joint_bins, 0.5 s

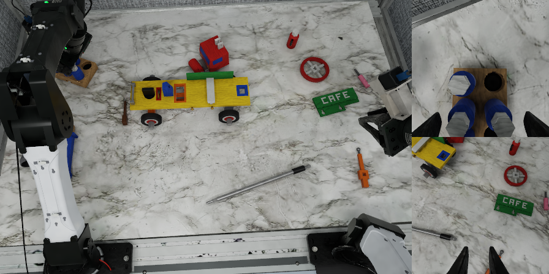R joints -25 55 56 -63 -33 -46, 234 -309 213, 58 33 -75, 49 -87 0, 23. L joints 2 139 124 -59 -28 -62, 530 396 71, 22 47 -86, 92 -39 2, 86. Camera -24 27 790, 38 -1 -93, -5 -100 -1

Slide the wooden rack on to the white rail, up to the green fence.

128 128 128 128 128 128 65 129 128 126 130 129 128 243
